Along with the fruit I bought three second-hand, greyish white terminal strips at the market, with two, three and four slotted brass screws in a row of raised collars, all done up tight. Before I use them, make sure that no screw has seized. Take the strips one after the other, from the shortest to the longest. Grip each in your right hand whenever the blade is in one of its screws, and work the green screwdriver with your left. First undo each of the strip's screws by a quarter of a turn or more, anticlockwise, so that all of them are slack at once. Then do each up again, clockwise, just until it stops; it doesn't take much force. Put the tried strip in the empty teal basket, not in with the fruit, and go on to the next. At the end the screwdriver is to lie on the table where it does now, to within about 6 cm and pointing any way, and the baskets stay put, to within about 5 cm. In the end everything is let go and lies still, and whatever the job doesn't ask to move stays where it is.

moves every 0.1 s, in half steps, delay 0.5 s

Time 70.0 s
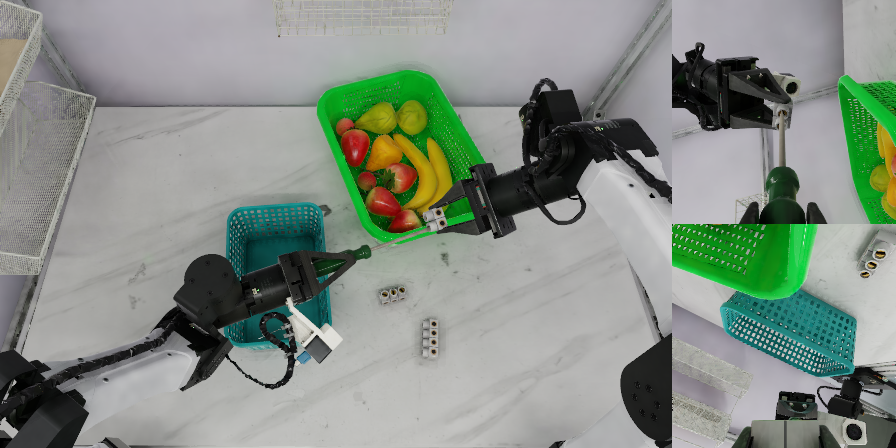C561 R535645330427568503533538413031 L503645313594503535486595530022

R523508515496508500490 L498502501486498497490
R525508514496508501490 L498502501486498497490
R520508514498506501490 L498502501486500497490
R515506511 L499502498488500496490
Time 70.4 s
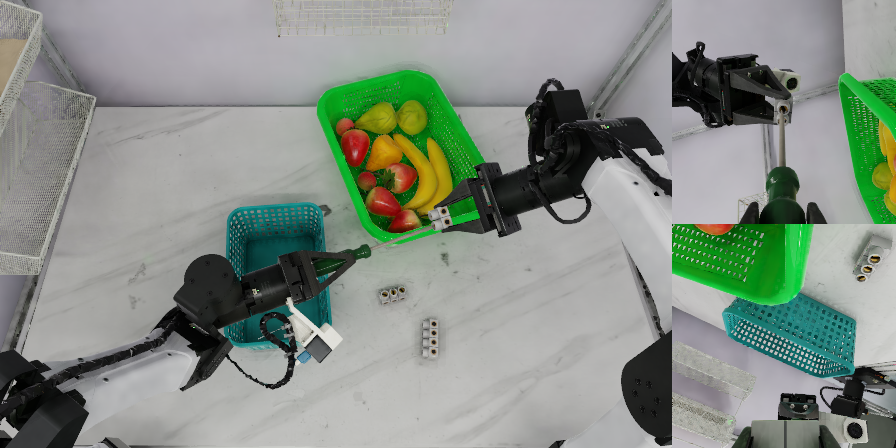C561 R537645331427568504530537412031 L503645313594503535486595529022

R508506510 L499502498489500498490
R507506508 L499504498491500499490
R507506508 L499504498
R507506508
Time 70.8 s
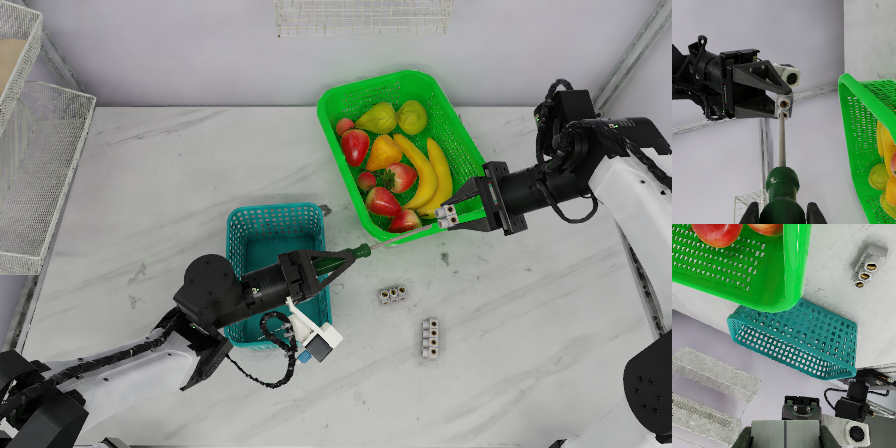C561 R540645332427569505528536411031 L503645313593503536487596527022

R505506509
R504502505 L497502499468500489490
R501498504 L499500498440500476490
R501496502 L499498498415500468490
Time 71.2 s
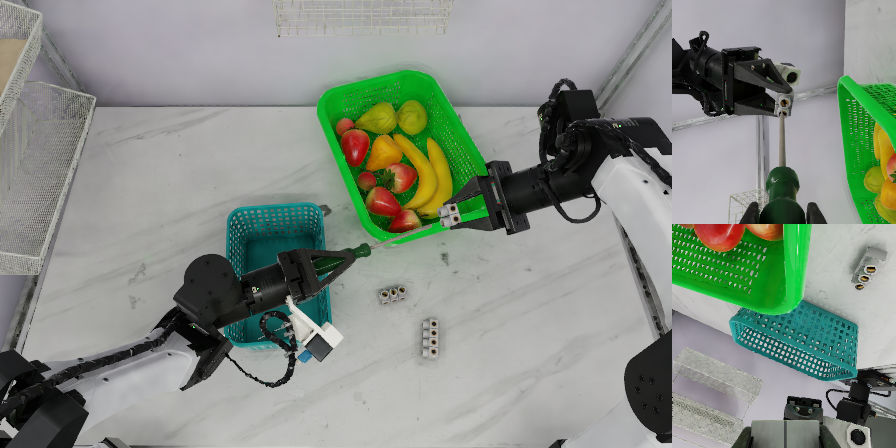C561 R541645332427569506527536411031 L503644313593502536489597523022

R498496501 L499498498402500462490
L499498498397500460490
L499496498394500457490
L499496498424500469490
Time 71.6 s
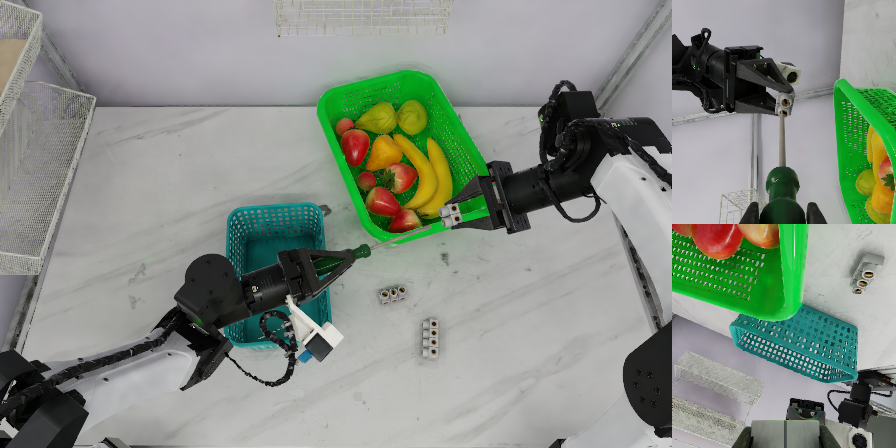C561 R541647333428569505526535410031 L503645313593503536491598515022

L499496498454500479490
L499496498477500490490
L499496498490500495490
L499496498
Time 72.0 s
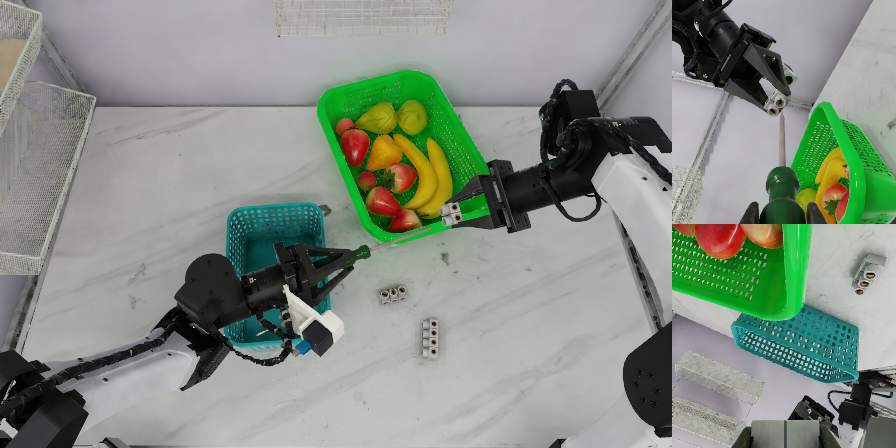C561 R542646333428569506526535410031 L503645313594504535510593463022

L499496498
L499496498
L499496498
hold
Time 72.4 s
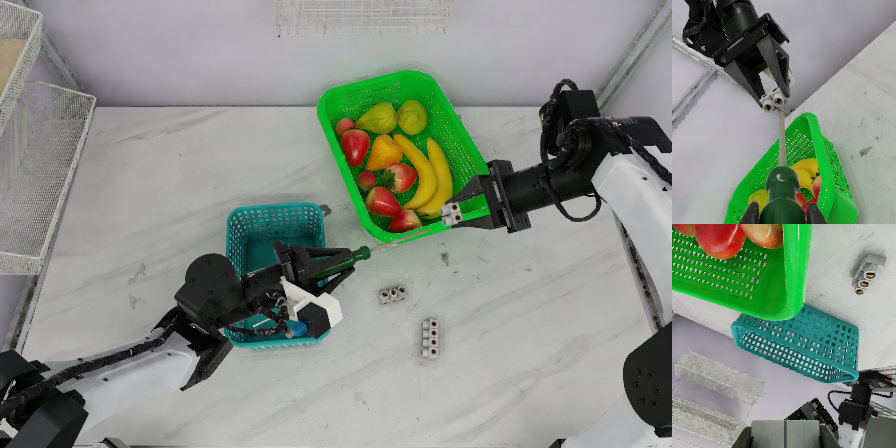C561 R542646333428569506526535410031 L503645313594503535517582446022

hold
hold
hold
hold
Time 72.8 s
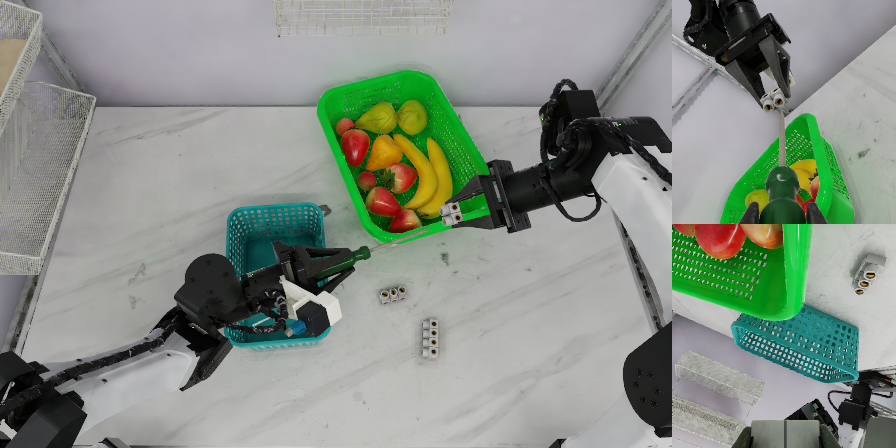C561 R542646333428569506526535410031 L503645313594503535518581445022

R500498504492500497490 L500502500525500510490
R498498511485500495490 L500502500550500520490
R497500516478502491490 L500502500567500526490
R499512509470502488490 L500502500578500531490
R500518496472502489490 L500502500560500522490
R503518486478502491490 L500502500538500516490
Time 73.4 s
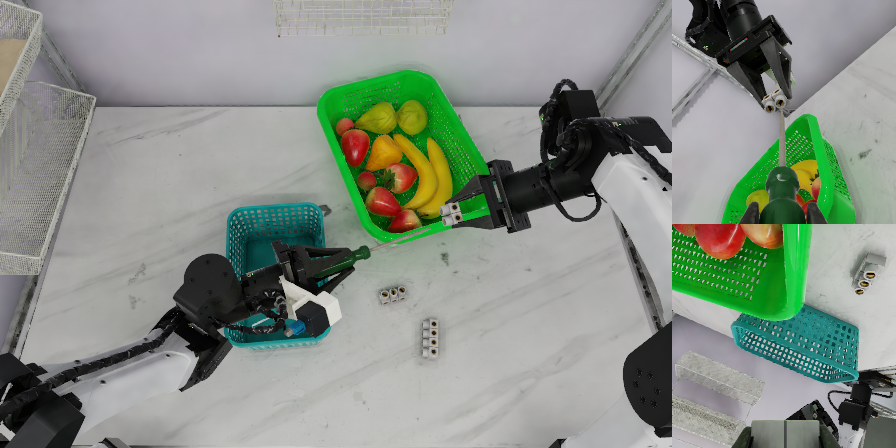C561 R542646333428569506526535410031 L503645313594503535517583446022

R506516483484504491490 L500502500520500507490
R506512487486504492490 L500502500510500505490
R505512492491504493490 L500502500505500502490
R504512494491502493490
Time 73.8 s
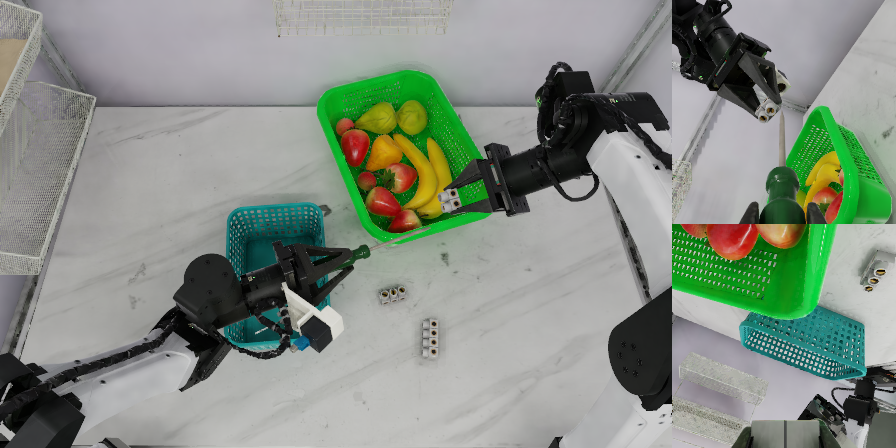C561 R541644338428570502527530409031 L503645313594503535506597475022

R502510495493502494490
R501508497494502496490
R502506499
R500504500
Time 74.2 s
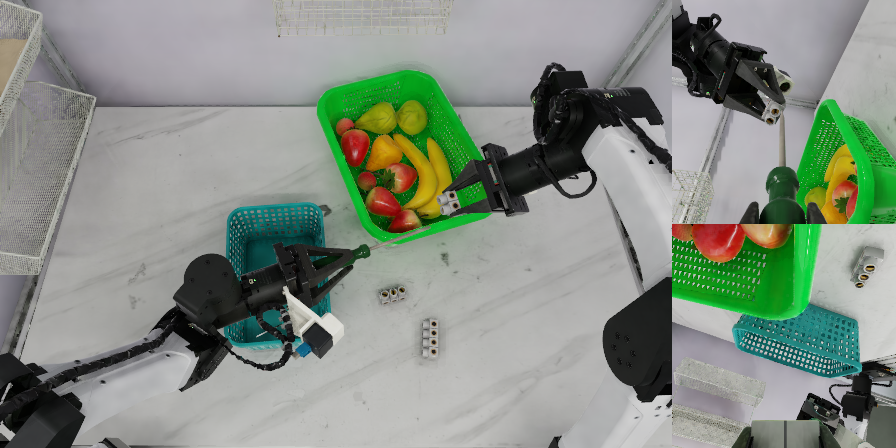C561 R541645337429570499527527408031 L503645313594503535503598482022

hold
hold
hold
hold
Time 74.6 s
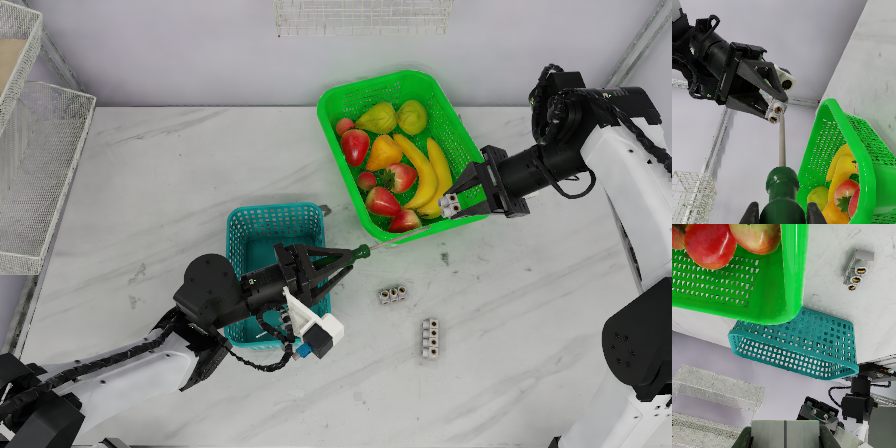C561 R541646336431572498527523407031 L503645313594503535503599484022

R493500494
R487500488
R485502482
R486500480
R489490483
R490482485509500501490
R490480485509500501490
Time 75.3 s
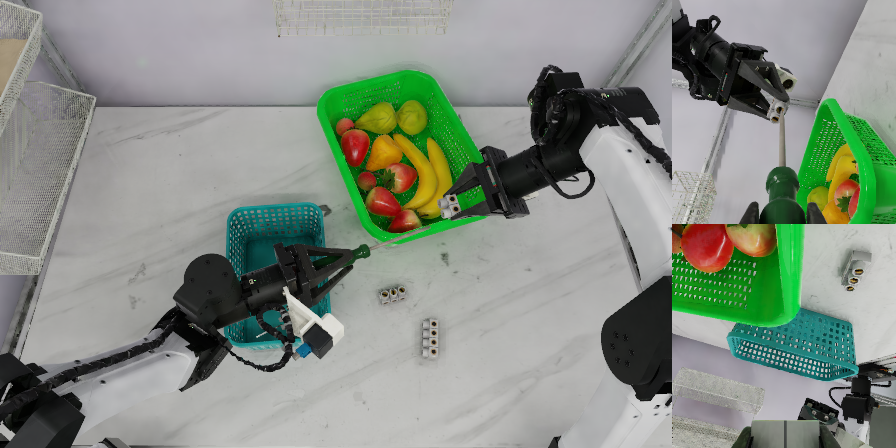C561 R541646336431573497527522406031 L503645313594503535503599484022

R491484486509500501490
R494486489507500502490
R497488493507502502490
R500486496507502502490
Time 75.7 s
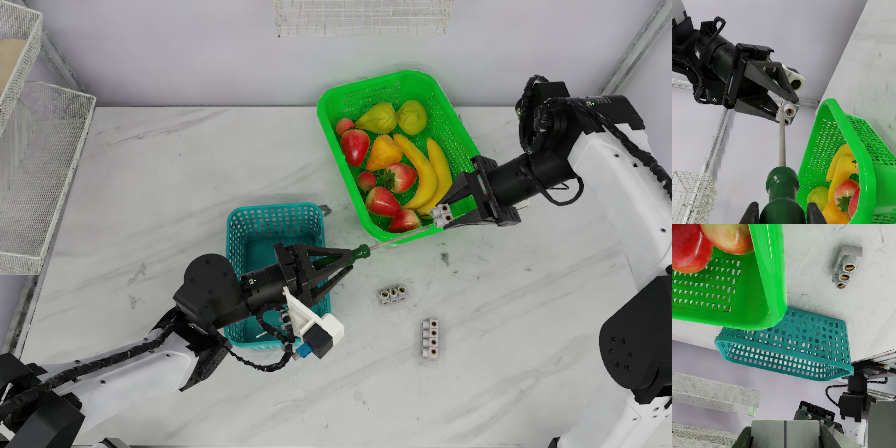C561 R539649333431573494527518406031 L503645313594503535503599484022

R500486494506500500490
R500484496507500502490
R500484496507500502490
R500486496507500502490
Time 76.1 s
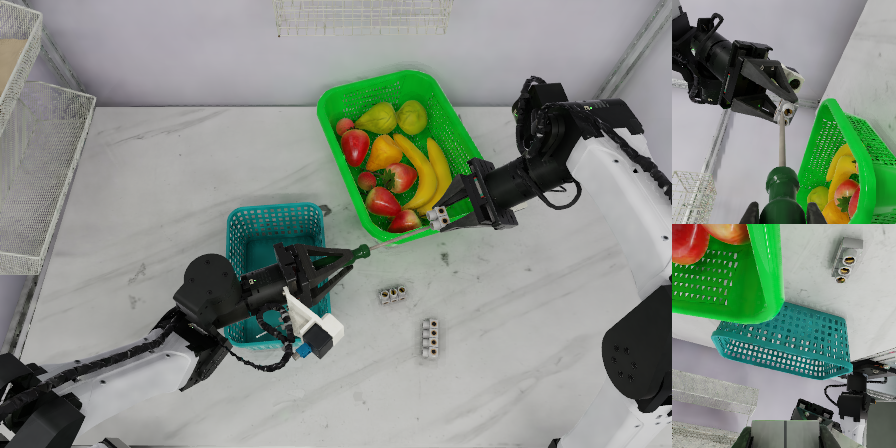C561 R537648332431573495528519406031 L503645313594503535503599484022

R500490496
hold
hold
R501504502
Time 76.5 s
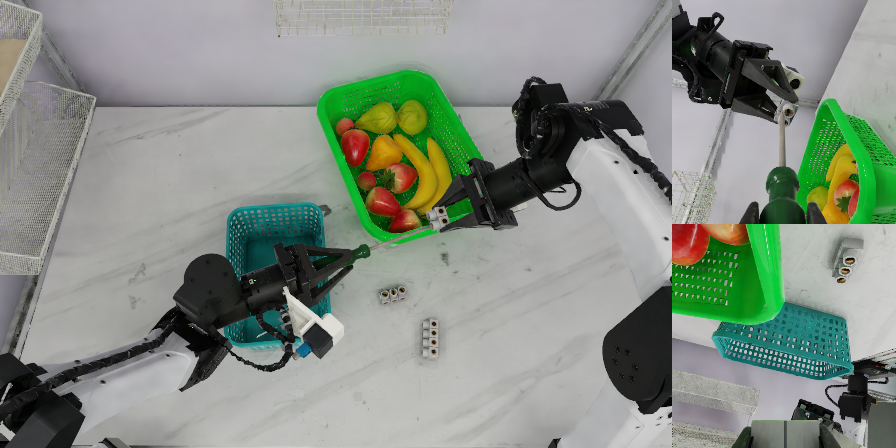C561 R537648332431573495527520406031 L503645313594503535503599483022

hold
hold
R495502498
R488502496498496501490
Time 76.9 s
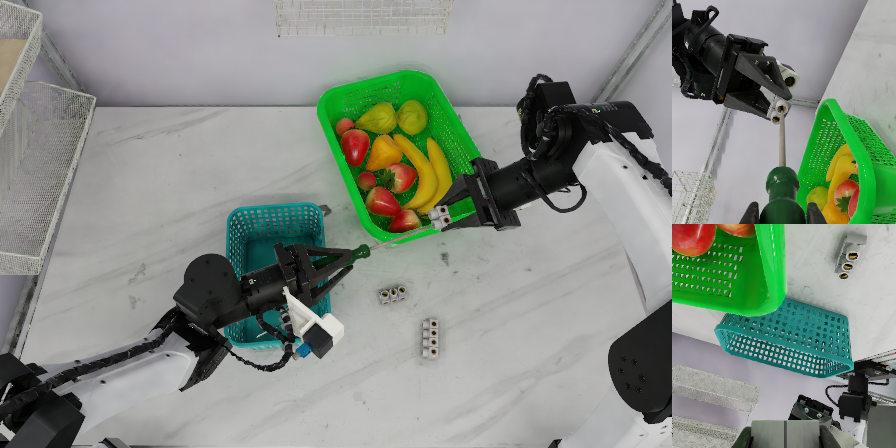C561 R537646331431572497527523406031 L503645313594503535503599483022

R485502493
R480500493500494500490
R485500493
R490500497
R495500498
R495500498
R495500498
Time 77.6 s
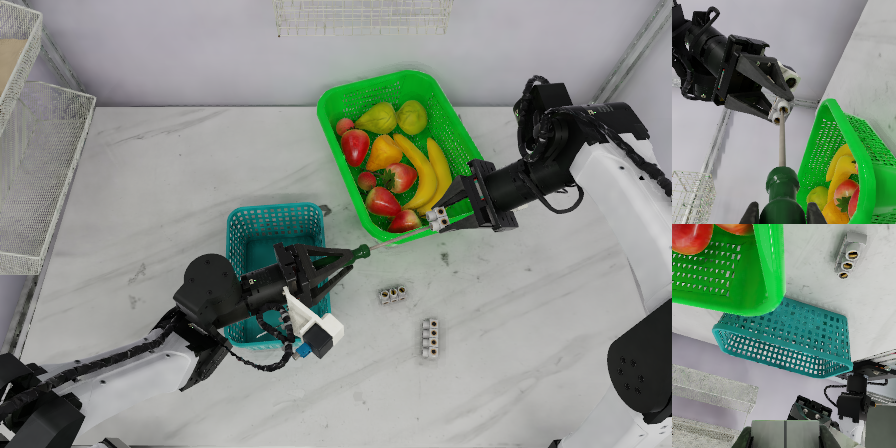C561 R536647331431572497528522407031 L503645313594503535503599483022

R495500498
R495500498
hold
hold
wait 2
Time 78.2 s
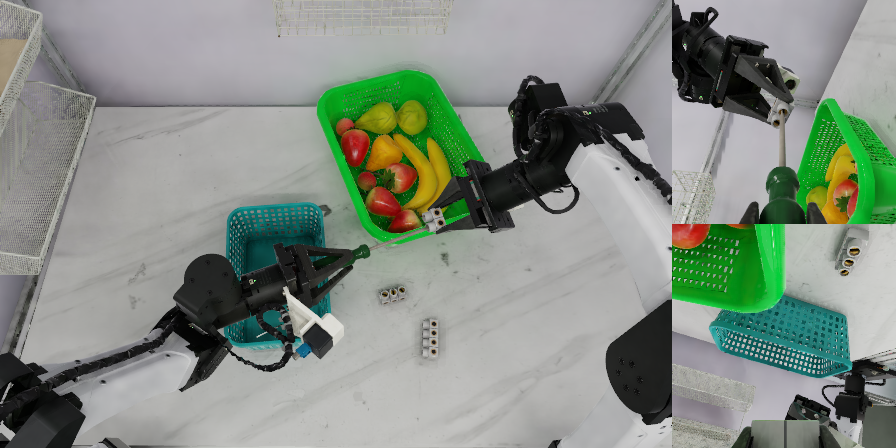C561 R535647330431572496530523407031 L503645313593504535503599483022

R500498500 L500498500547500517490
R500494500 L500498500590500534490
R500494500 L500498500602500538490
R500492500 L500496500600500537490
R500492500 L500494500569500525490
R501492502 L500494500544500515490
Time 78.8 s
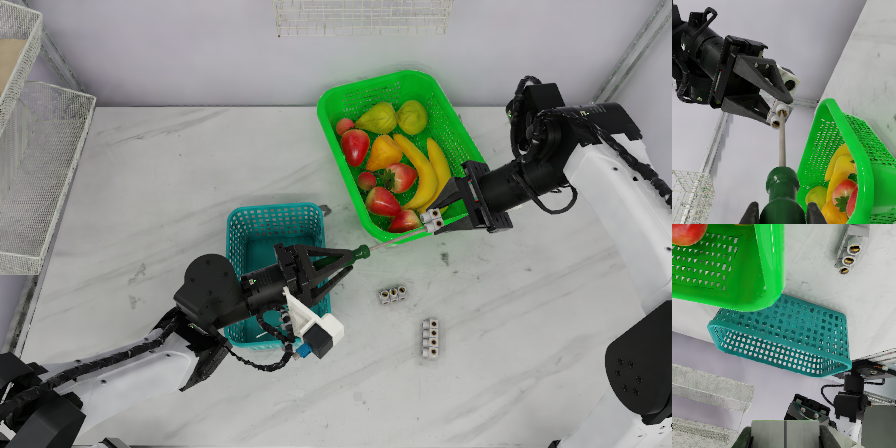C561 R534647330431572496530523407031 L503645313593504535501599486022

R500494500 L500494500529502508490
R502494499 L500494500521502505490
R501496497 L500494500517500504490
L502496499514500503490
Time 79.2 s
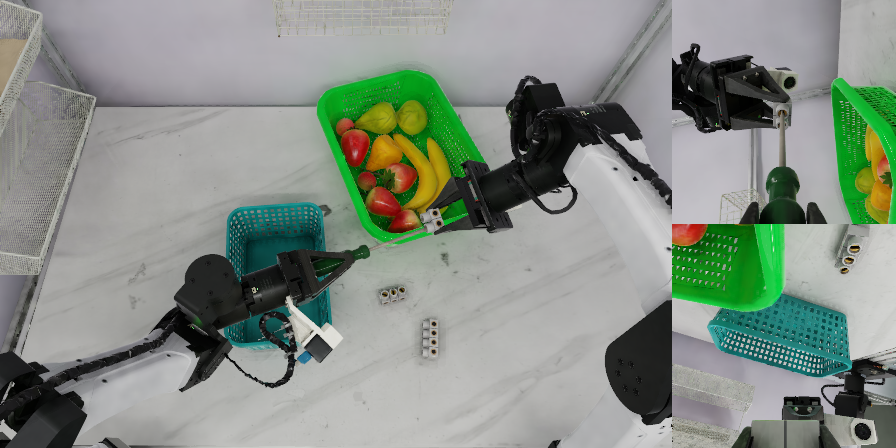C561 R534646330431572496530523407031 L503646313593504536485595527022

L502496499512502504490
L499496498508502503490
R500502496 L501498497505502502490
R500502496 L501498497
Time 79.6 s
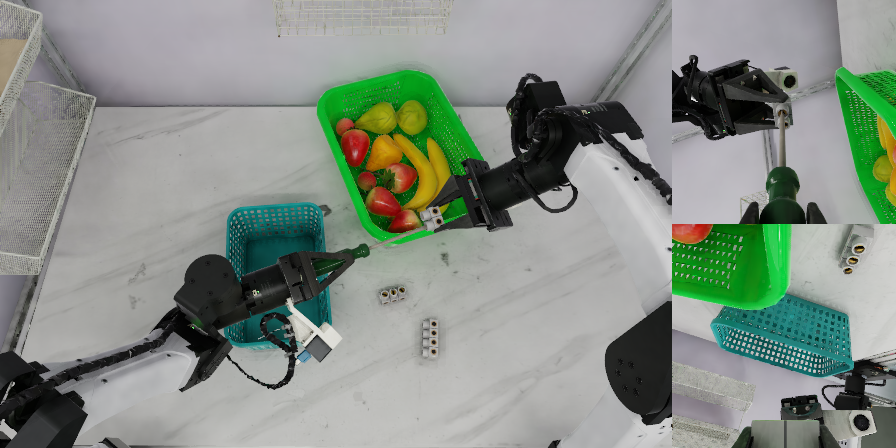C561 R534646331431572497530524408031 L503645313593504537483593534022

R500502496
R500502496
R500502496
R500502496
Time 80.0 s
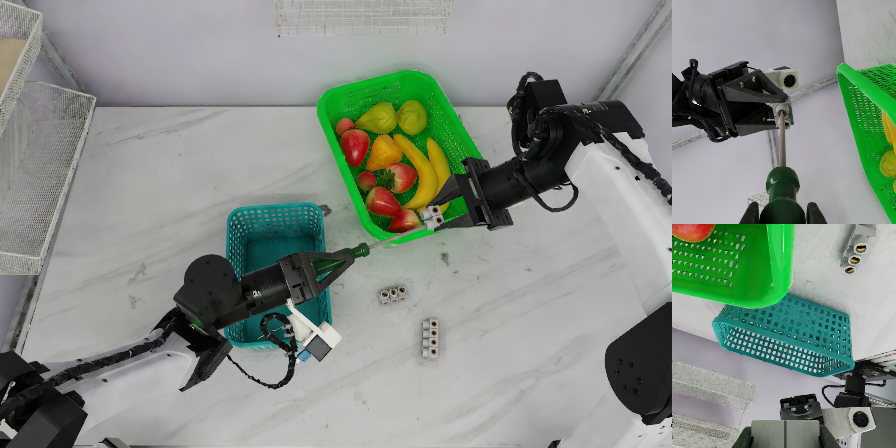C561 R534645331431572497530525408031 L503645313593503537482591538022

R500502496
R503502497
R504502499
R518502504496506500490 L501498497495502498490
R530502510496510500490 L501498497490502495490
R535502513497510499490 L501498497487500494490
R541502519500512500490 L500498500485500495490
R543502524504512499490 L499500503485498495490
R545504530506512498490 L497502503485498495490
R542508531509510495490 L494506502488496496490
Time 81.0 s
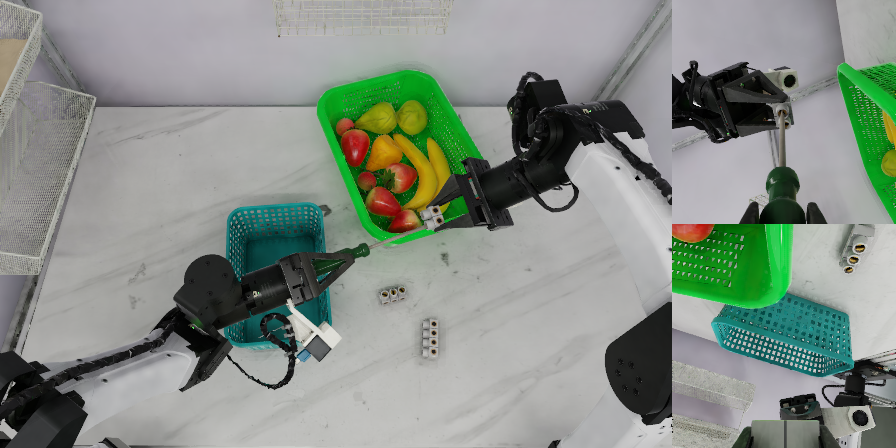C561 R535645330431572496530523407031 L503645313593503536482591537022

R539508535511510494490 L493506505489496498490
R537510535512508491490 L493508505490496497490
R537510535514508491490 L491508505490496497490
R538510537514508491490 L491508505491494499490
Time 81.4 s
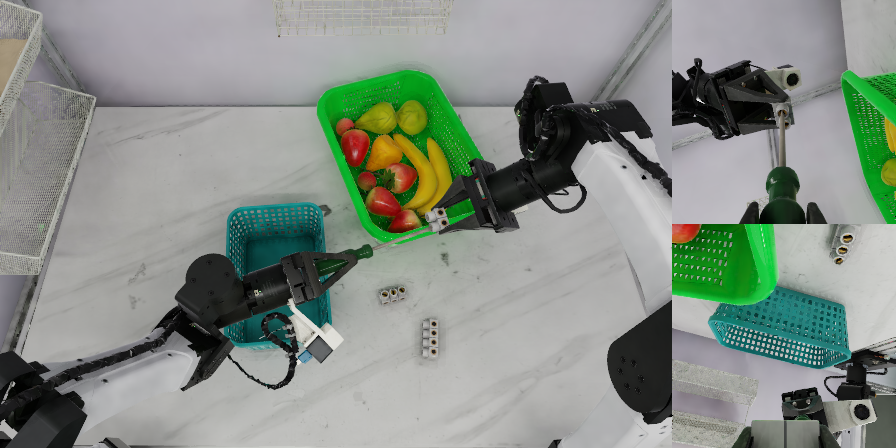C561 R536645329429570494527520406031 L504644312594503535484593535022

R536510538514508492490 L491508505493494498490
R533510537516506492490 L491510505494494500490
R534514534515502490490 L491510505461494487490
R535516532514498491490 L491510505426496474490
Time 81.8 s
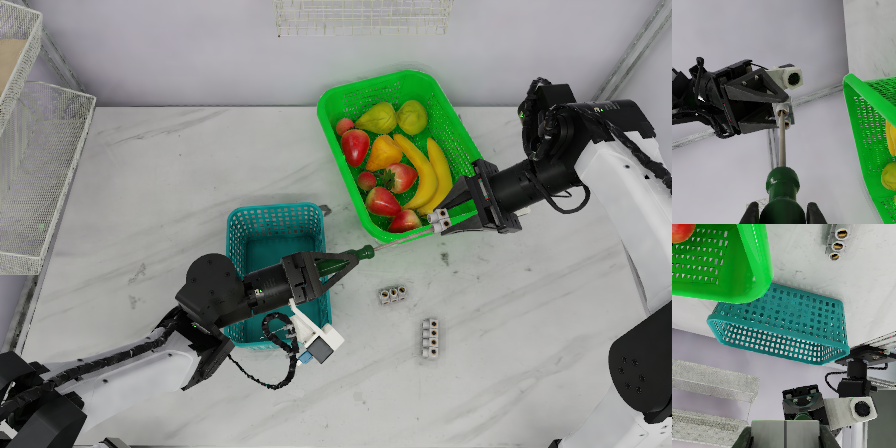C561 R536644328428570494526518405031 L504644312594502534486593533022

R535518530514494491490 L491510505399496463490
R513516518514484497490 L496504506383496456490
R497514508513478500490 L499504503376496455490
R493510505513476500490 L499504503373496452490
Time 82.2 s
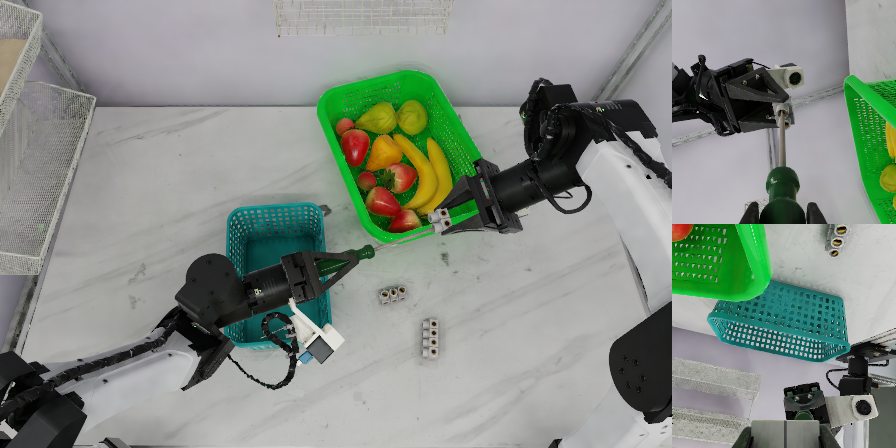C561 R537644328428569494525517405031 L504644312594502534487594531022

R493508503513476501490 L499504503370496451490
R493508503513476501490 L497502503368496451490
R493508503513480501490 L499502503403496464490
R491508505513484501490 L499502503438496476490
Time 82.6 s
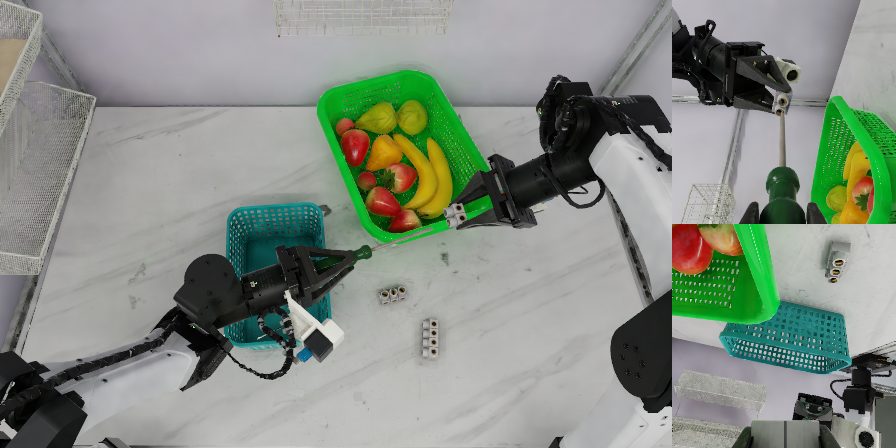C561 R543646332430572496524517404031 L503644312594503534501599490022

R491506505513486501490 L499500503465496487490
R490506508511488500490 L499500503480496493490
R490506508511490500490 L499500503487496494490
R491506510511490500490 L497500503492496497490
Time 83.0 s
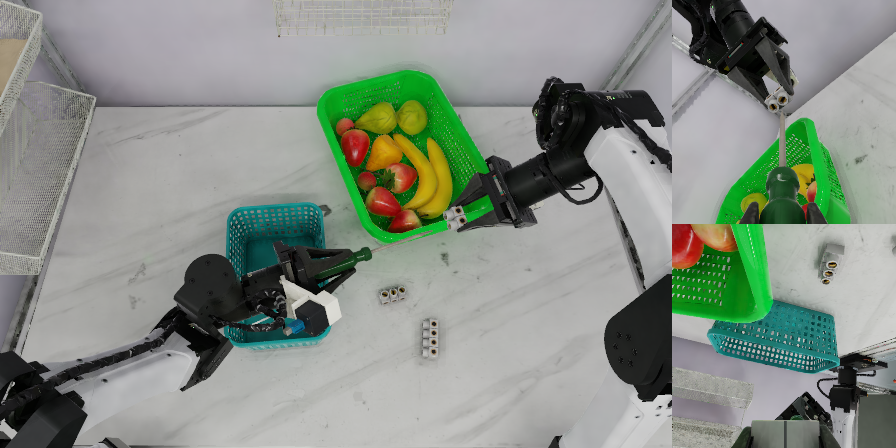C561 R543647331431571490531518407031 L503645312594502533522571433022

R493506509511492500490 L499500503495496498490
R495506510509494501490
R495504508506496500490
R496502506
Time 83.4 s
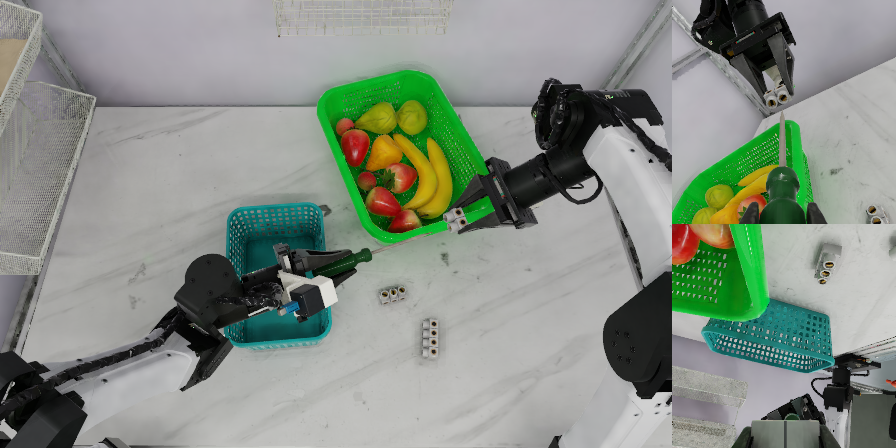C561 R543647330431571489533518407031 L503645312594502533525561425022

hold
hold
hold
hold
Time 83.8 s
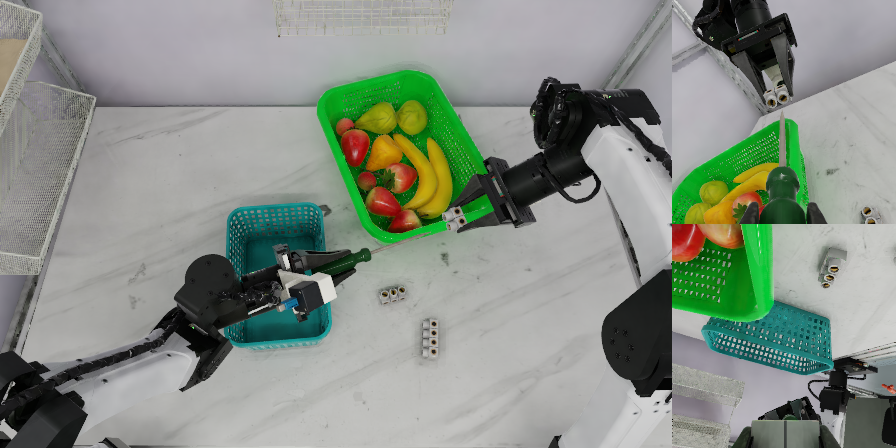C561 R543647331431571490536521409031 L503645312594502534526558423022

hold
hold
R495502491
R488504485
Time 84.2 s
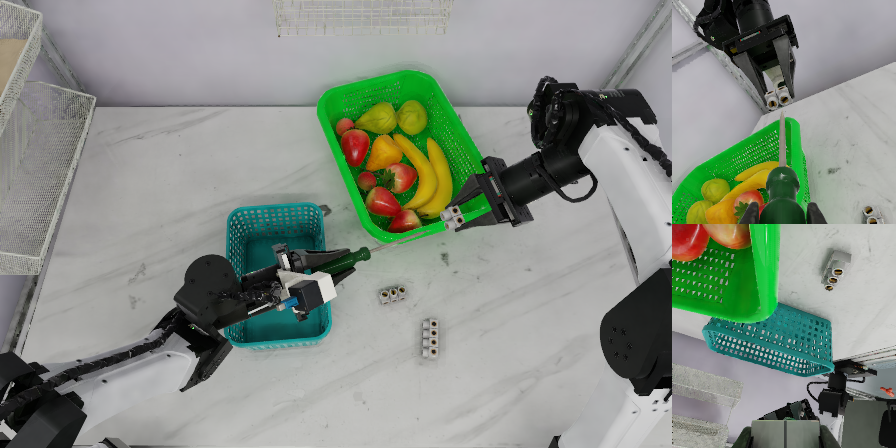C561 R542648332431572490536523410031 L503645313594502535527558423022

R486506480
R486504475
R490494478
R490488480
R488488479
R490490480
R494490483
R498490488
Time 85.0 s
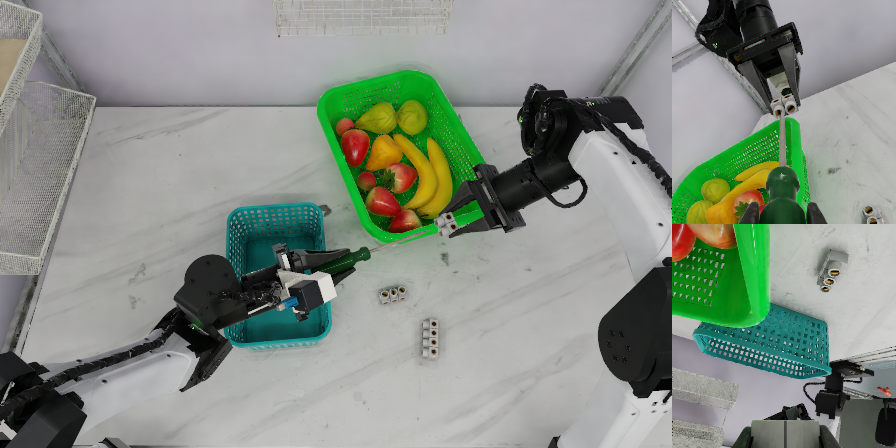C561 R540651330431572488538521410031 L503645313594502535527558423022

R500490489
R500490487
R500490487
R500490489
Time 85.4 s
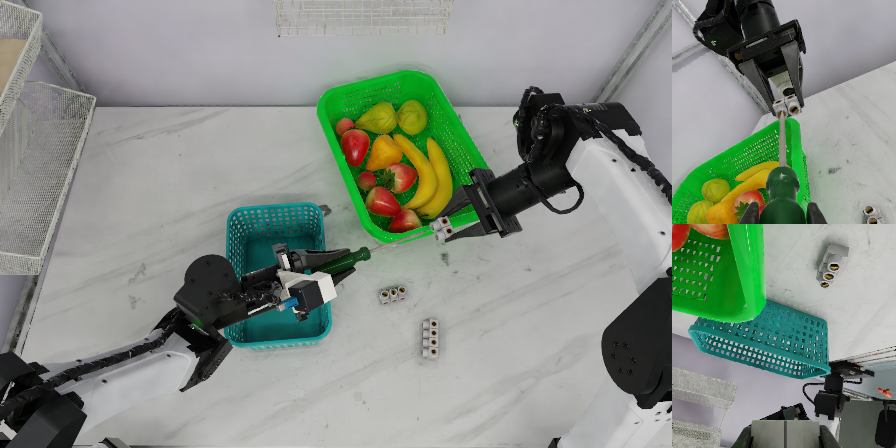C561 R538650329431572489538522410031 L503645313594502535527558423022

R500492494
hold
hold
hold
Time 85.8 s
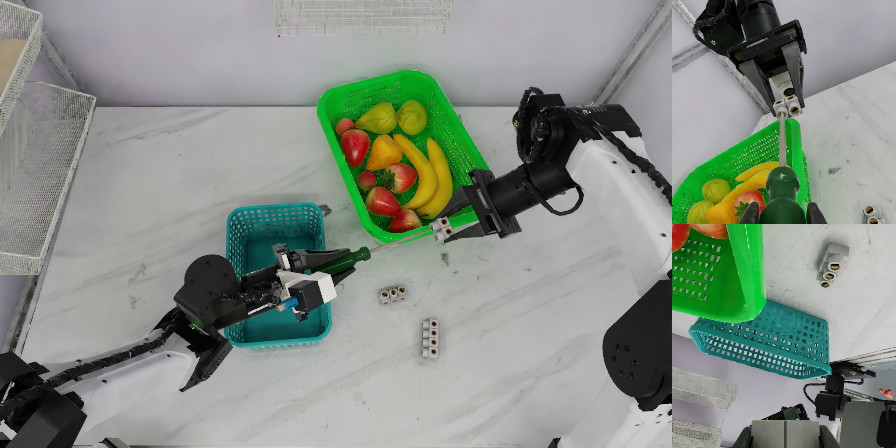C561 R538650328431572489537522410031 L503645313594502535527558424022

hold
hold
R502490495
R504480488
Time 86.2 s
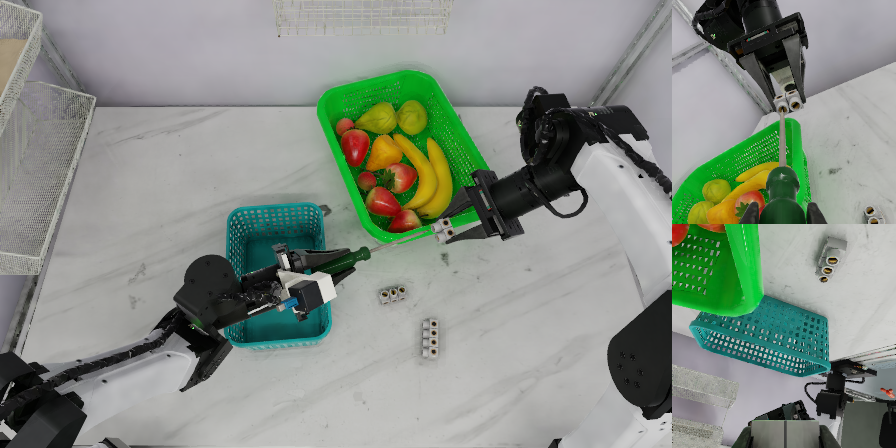C561 R538649327431572490536523410031 L503645313594502535527559424022

R504480488
R505482490
R503490497
R500498504
R499504509
R498506511
R498506511
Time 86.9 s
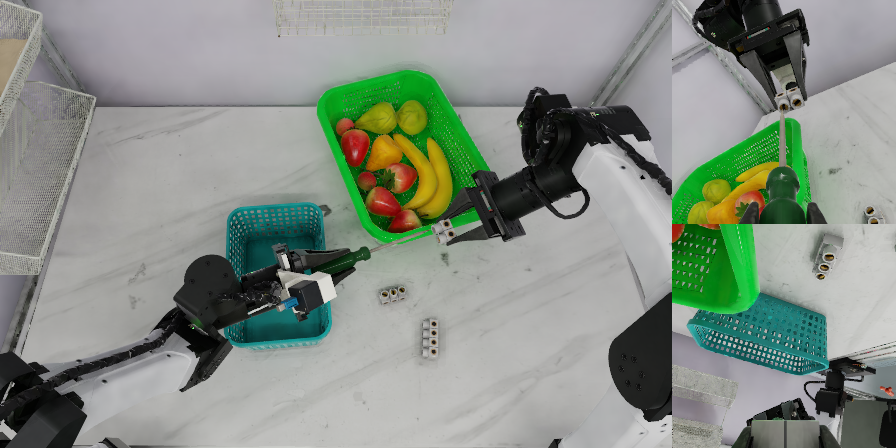C561 R539648326431572490536522409031 L503645313594502535527559424022

R498506511
R497506510
R499506509
R499506509
R499506509
R499506509
